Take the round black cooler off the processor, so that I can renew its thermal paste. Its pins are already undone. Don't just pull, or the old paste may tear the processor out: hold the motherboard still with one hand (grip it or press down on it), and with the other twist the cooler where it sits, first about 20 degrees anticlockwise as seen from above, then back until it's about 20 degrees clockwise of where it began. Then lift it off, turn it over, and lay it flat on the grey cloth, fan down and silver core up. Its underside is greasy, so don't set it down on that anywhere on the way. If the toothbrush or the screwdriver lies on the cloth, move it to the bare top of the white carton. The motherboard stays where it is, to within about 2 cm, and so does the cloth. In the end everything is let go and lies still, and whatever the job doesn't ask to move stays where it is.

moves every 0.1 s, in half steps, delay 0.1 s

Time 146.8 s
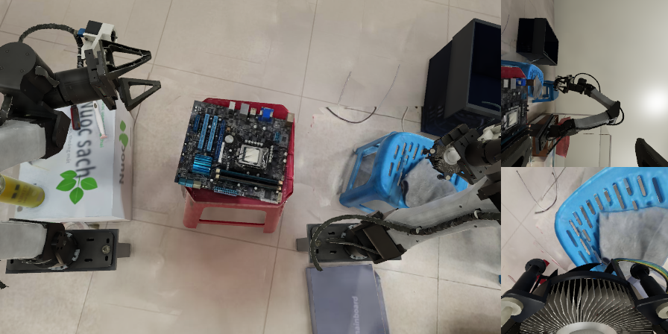C575 R646692304497599517558515420088 L471632324596501529500400502093

R578616437467528501490
R560608451475522499490
R547600460481518498490
R525584474488514499490
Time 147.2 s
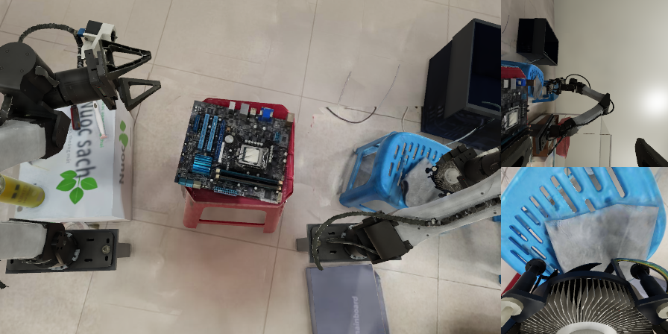C575 R656708298498600503550504413088 L471632324596501529500400502093

R511574483493510499490
R503554489496506500490
R500540491
R498524492
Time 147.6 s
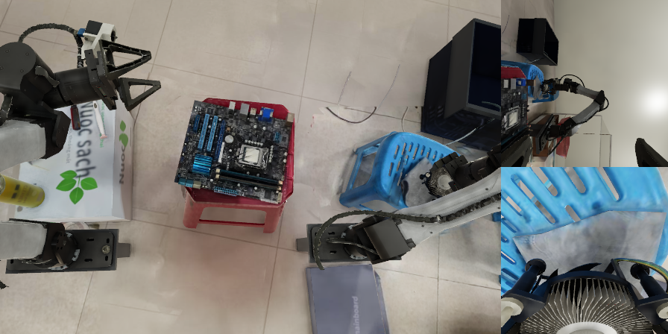C575 R658719296499600500547501412088 L471632324596501529500400502093

R496514493
R493510490498504505490
R490510489498504505490
R487512489498504505490
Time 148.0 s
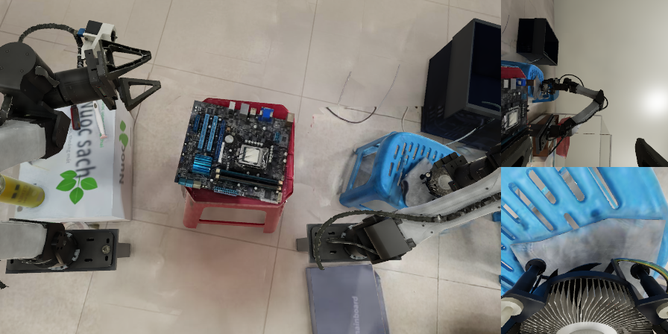C575 R660720297501600501547500412088 L471632324596501529500400502093

R485512488497504508490
R485512488497504508490
R486508489498504505490
R492504493
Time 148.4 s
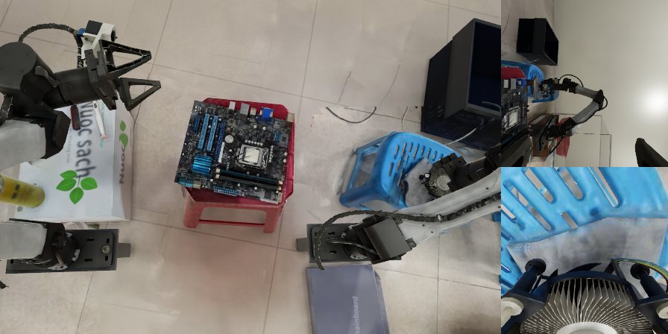C575 R659721296500600500546500411088 L471632324596501529500400502093

R493500495
R494500497
R494500497
hold
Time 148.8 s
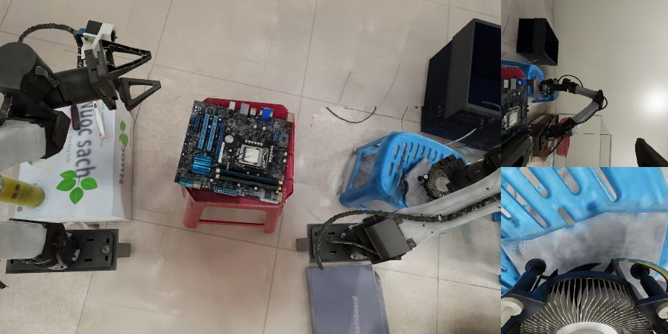C575 R659722296499600500545500411088 L471632324596501529500400502093

hold
R503496501
R505496502
R505496502
R505496502
R504496503
R504496503
R504496503
R504496503
R504496503
R504496503
R504496503
R504502503
R504508503
R504512503
R501518502
R500524500
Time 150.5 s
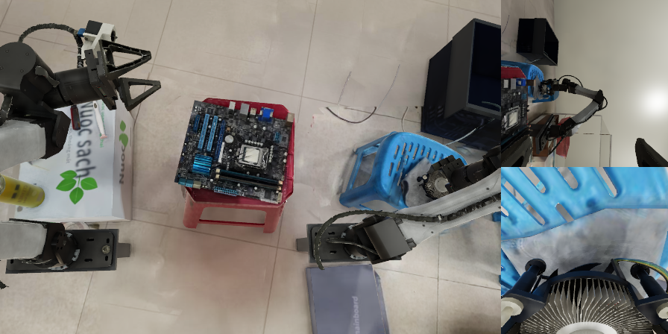C575 R658722295499600500545500411088 L471632324596501529500400502093

R497528499
R495534498
R492538497
R492536497
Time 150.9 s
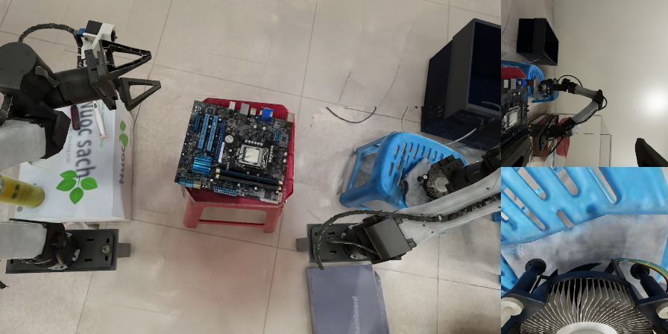C575 R659723296500600500545500411088 L471632324596501529500400502093

R495536498
R497536499
R497534499
R495536498
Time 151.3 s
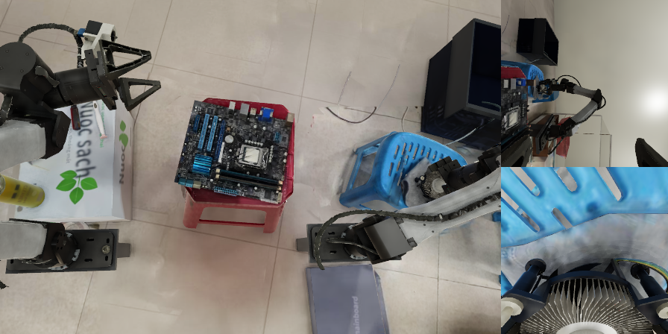C575 R659726295499600500545500411088 L471632324596501529500400502093

R495536498
R495536498
R500500500500500500490
hold
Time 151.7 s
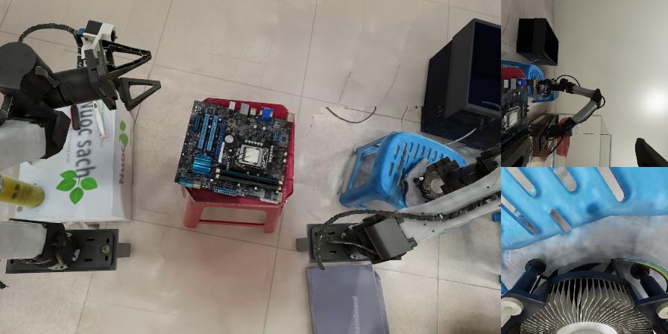C575 R659727295499600500545500411088 L471632324596501529500400502093

hold
hold
R500502500500500500514
R500502500500500500506
R500502500500500500505
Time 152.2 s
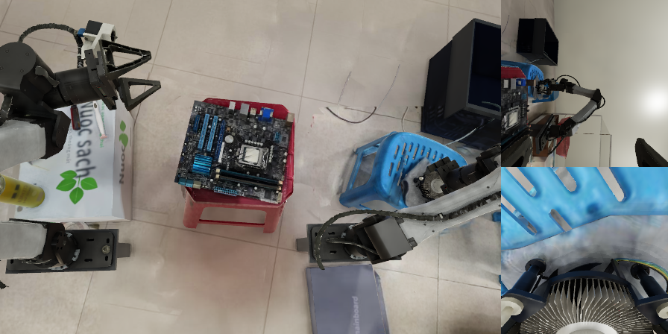C575 R659727295499600500545500411092 L471632324596501529500400502093

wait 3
R497494499
R497488499
R497468499
R499448498
R499424498
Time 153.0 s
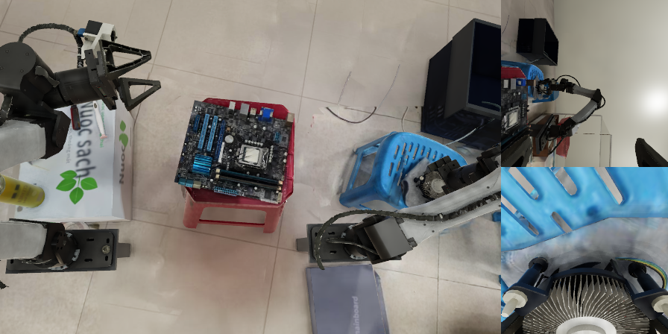C575 R659726296500600501545500411092 L471632324596500529500400502093

R494412497
R487412493
R481418490497500506500
R478430489496500509500
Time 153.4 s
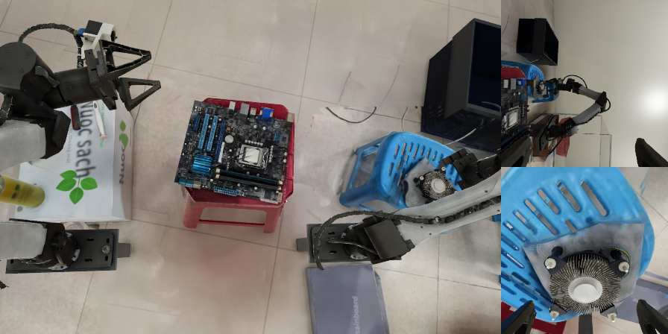C575 R662712297504600502545500411092 L471632324596500529500400502093

R478438489496500509500
R482452491496500509500
R490462494497500506500
R496474497
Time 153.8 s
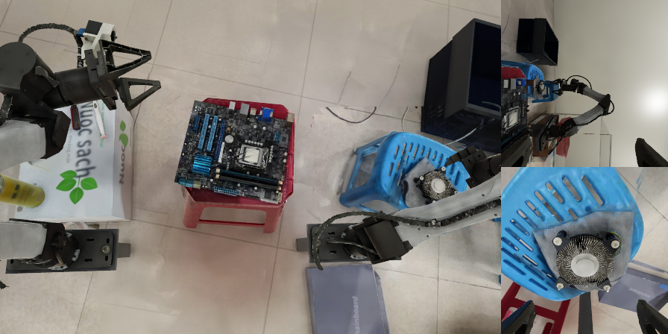C575 R660704296501600501545500411092 L471632324596500529500400502093

R496484497
R497488499
R500488500
R503488501
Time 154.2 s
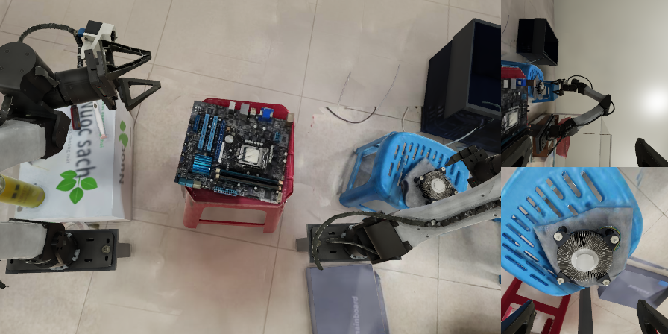C575 R659702296499600500545500411092 L471632324596500529500400502093

R503488501
R504488503
R504492503
R503496501
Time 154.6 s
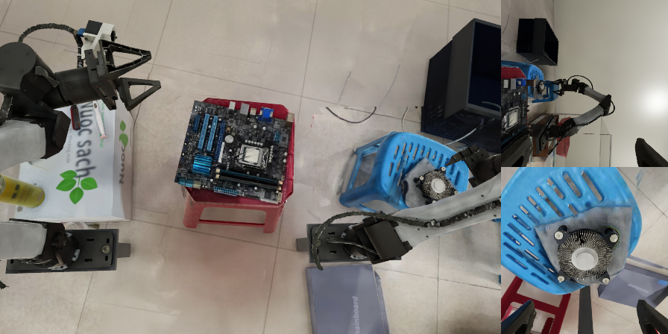C575 R659701296499600500545500411092 L471632324596500529500400502093

hold
hold
hold
hold
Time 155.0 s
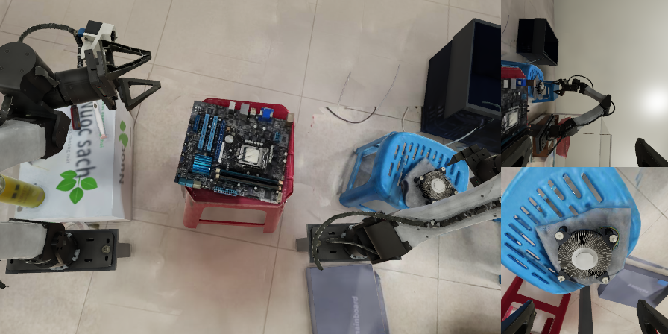C575 R659701296499600500545500411092 L471632324596500529500400502093

hold
hold
hold
hold
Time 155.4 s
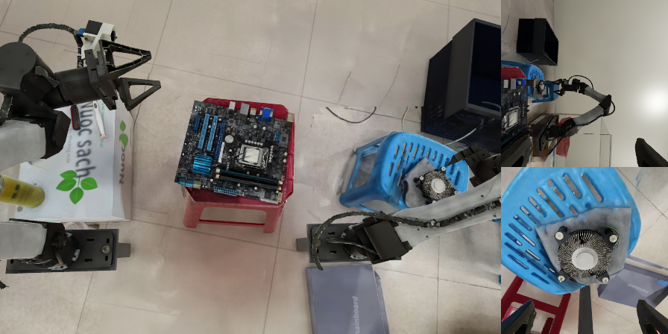C575 R659701296499600500545500411092 L471632324596500529500400502093

hold
hold
hold
hold
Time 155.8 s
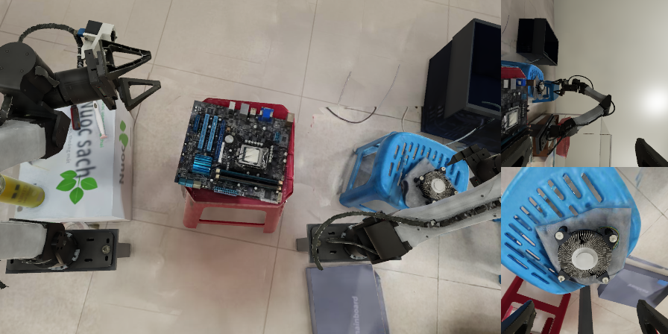C575 R659701296499600500545500411092 L471632324596500529500400502093

done
